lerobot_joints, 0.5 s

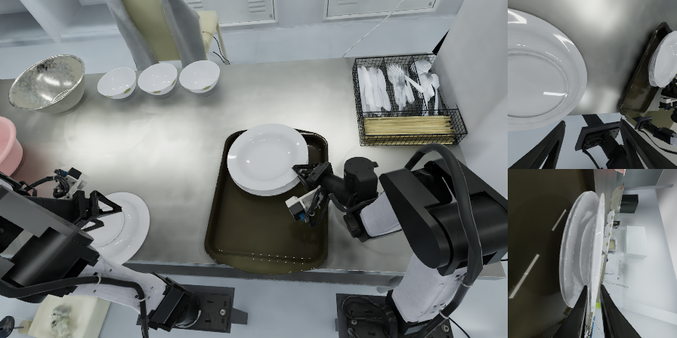R joints 17 106 22 63 -34 -103, 339 -30 71, 59 76 -28, 15 24 96, 15. L joints 63 102 80 -84 26 44, 183 429 126, 26 -42 -87, 32 -81 49, 71. Camera -24 -23 713, 49 15 -86, 7 -99 -13
{"right_j1.pos": 17.0, "right_j2.pos": 105.6, "right_j3.pos": 22.4, "right_j4.pos": 62.9, "right_j5.pos": -33.5, "right_j6.pos": -103.0, "right_grip.pos": 16, "left_j1.pos": 63.0, "left_j2.pos": 102.2, "left_j3.pos": 79.6, "left_j4.pos": -84.2, "left_j5.pos": 25.8, "left_j6.pos": 43.8, "left_grip.pos": 77}

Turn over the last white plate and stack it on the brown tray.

{"right_j1.pos": 12.7, "right_j2.pos": 102.8, "right_j3.pos": 17.0, "right_j4.pos": 63.0, "right_j5.pos": -37.6, "right_j6.pos": -104.7, "right_grip.pos": 23, "left_j1.pos": 75.5, "left_j2.pos": 107.4, "left_j3.pos": 76.8, "left_j4.pos": -89.5, "left_j5.pos": 35.3, "left_j6.pos": 10.0, "left_grip.pos": 82}
